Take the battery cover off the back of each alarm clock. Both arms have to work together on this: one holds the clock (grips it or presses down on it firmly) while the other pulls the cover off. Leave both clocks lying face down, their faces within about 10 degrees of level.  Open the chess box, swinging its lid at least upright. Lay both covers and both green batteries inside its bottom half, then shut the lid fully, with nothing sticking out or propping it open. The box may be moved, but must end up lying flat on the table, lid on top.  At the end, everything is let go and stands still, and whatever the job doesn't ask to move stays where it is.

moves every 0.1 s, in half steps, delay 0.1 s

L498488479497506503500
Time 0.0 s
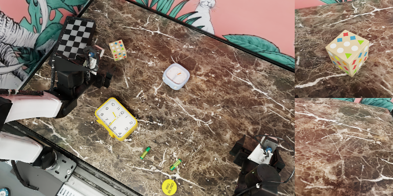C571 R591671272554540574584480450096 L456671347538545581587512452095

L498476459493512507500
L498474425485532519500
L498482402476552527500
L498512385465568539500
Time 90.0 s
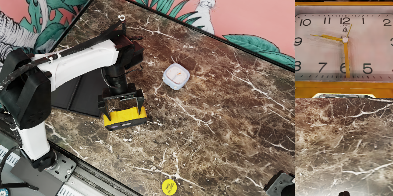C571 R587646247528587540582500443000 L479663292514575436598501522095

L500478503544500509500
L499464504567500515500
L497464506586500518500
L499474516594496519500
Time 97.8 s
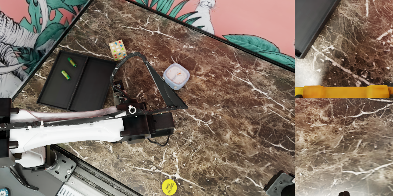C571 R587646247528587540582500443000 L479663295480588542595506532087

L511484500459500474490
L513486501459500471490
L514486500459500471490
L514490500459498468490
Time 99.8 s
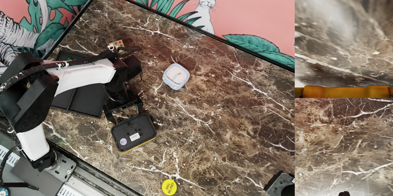C571 R587646247528587540582500443000 L480684294520585451590504542087

L500488497
L500488497
L500490497
L499490499
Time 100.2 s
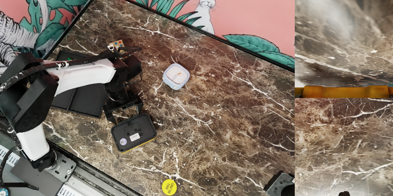C571 R587646247528587540582500443000 L480683294520584450591502541087

L499490499
L499490499
L499492499
L500492500
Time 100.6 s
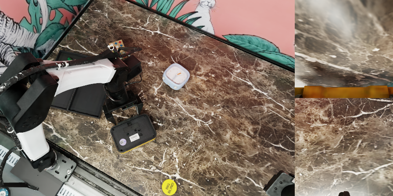C571 R587646247528587540582500443000 L480683294520584450591503541087

L501494501
hold
hold
hold
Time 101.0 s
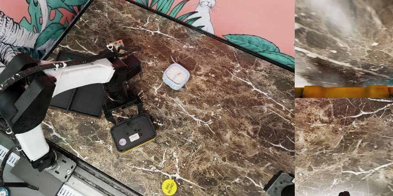C571 R587646247528587540582500443000 L480682294520584450591502541087

R475494506499496499500 L501506501
R448490510497494497500 L500512500
R411496516490476493514 L500518500
R391500517483464486507 L501524501
R391510511476452479506 L503526503
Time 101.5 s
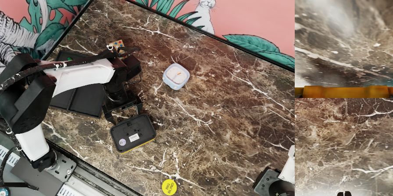C571 R574645251524588542590496456010 L479683294520584450591502541087

R398518507471446475500 L503528503
R412520504469442469505 L503526503
R418522506466438466505 L501526501
R424520509466434466507 L501524501500498500514
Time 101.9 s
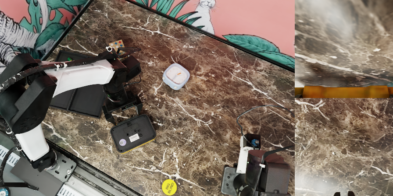C571 R555649253520591536598482490011 L480683294521585451591501541087

R425514513467430465505 L500522500499498501510
R427512515470426465506 L499514504499500501509
R425514513467422465500 L496508513
R427514512467422465507 L493496518
